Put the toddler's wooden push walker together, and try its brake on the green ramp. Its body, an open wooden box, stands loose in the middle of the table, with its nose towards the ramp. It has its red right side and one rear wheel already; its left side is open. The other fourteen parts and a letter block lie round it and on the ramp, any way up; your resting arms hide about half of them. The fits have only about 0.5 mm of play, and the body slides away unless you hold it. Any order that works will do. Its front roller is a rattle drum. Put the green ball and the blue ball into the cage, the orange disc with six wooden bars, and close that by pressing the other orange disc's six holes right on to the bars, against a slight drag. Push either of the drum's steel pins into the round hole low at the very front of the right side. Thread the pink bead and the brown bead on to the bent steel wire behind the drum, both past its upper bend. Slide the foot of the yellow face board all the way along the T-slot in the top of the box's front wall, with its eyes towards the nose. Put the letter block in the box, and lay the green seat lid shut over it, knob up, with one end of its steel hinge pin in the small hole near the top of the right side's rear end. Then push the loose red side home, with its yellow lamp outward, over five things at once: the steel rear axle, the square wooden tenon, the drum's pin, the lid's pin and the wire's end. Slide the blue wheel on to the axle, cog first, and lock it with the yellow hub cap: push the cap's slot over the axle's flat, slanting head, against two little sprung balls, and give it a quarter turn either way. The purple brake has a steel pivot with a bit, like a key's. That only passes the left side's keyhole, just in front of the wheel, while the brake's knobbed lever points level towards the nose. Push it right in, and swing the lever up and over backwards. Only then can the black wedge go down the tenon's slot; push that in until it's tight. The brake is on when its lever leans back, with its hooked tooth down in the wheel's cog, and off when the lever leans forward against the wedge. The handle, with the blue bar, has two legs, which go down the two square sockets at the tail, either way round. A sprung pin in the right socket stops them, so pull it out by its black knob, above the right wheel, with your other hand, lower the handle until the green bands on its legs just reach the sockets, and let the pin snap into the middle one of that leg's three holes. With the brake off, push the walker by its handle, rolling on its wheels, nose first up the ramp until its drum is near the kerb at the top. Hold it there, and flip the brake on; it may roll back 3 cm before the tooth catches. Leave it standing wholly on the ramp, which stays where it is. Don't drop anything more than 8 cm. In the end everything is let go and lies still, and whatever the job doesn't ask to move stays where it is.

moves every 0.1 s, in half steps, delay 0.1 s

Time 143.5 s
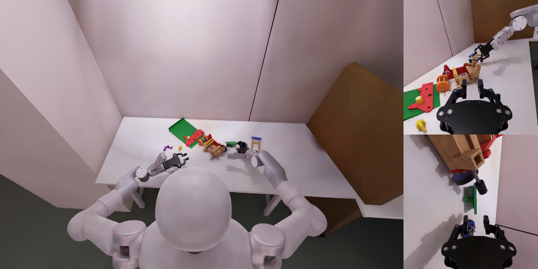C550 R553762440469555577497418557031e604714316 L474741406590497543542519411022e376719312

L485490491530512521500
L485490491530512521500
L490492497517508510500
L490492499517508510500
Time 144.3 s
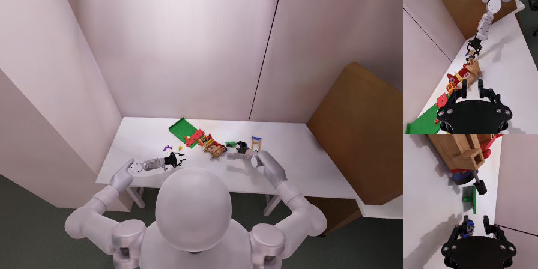C550 R553762441469555578497418557031e604714316 L470738403595507529520556419022e375714314

L490488503526510516500
L494490503521508512500
L498494502511504507500
L500496502
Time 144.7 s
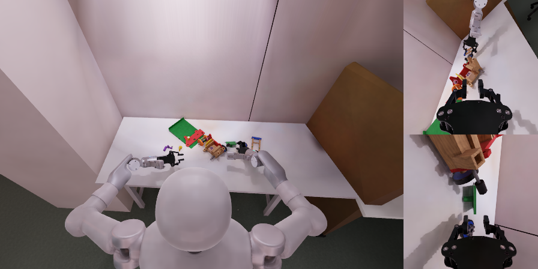C550 R553762441469555578497418557031e604714316 L469737403596513524509569428022e375713316

Le504510498
Le504510498
hold
hold
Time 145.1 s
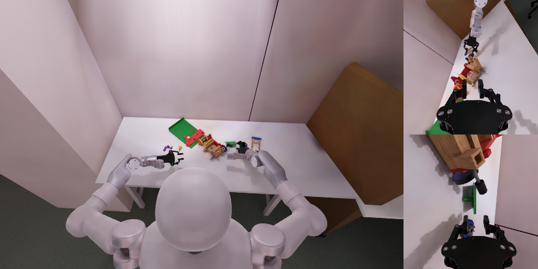C550 R553762441469555578497418557031e604714316 L469737404596514525508570429022e376714315

hold
hold
hold
hold
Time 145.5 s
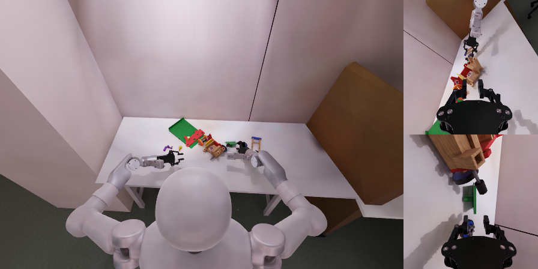C550 R553762441469555578497418557031e604714316 L469737404596513525509570429022e376714315

hold
hold
R495510515
R493520527502502498500
R485518528
